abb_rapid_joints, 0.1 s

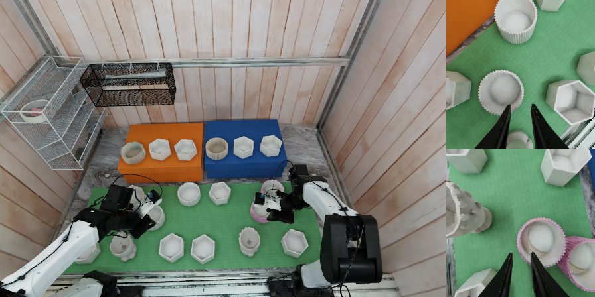R joints -2 84 49 -53 -29 -84, 239 -233 68, 6 49 -87, 99 -14 -1, 30. L joints -16 61 36 -39 14 25, 222 198 83, 33 -34 -88, -70 -71 1, 29. Camera -120 -64 885, 64 -1 -77, -3 -100 -1
T_ROB_R: MoveAbsJ [-2.0,84.0,49.1,-52.7,-28.8,-84.4], vmax, fine, tool0;
T_ROB_R: g_MoveTo 29.7;
T_ROB_L: MoveAbsJ [-16.1,61.3,36.1,-39.4,13.8,24.9], vmax, fine, tool0;
T_ROB_L: g_MoveTo 29.0;

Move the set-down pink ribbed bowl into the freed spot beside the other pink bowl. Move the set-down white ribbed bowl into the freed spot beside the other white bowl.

T_ROB_R: MoveAbsJ [-2.9,82.5,49.1,-54.2,-31.0,-85.9], vmax, fine, tool0;
T_ROB_R: g_MoveTo 30.3;
T_ROB_L: MoveAbsJ [-16.6,62.6,36.0,-39.4,13.3,24.8], vmax, fine, tool0;
T_ROB_L: g_MoveTo 29.5;
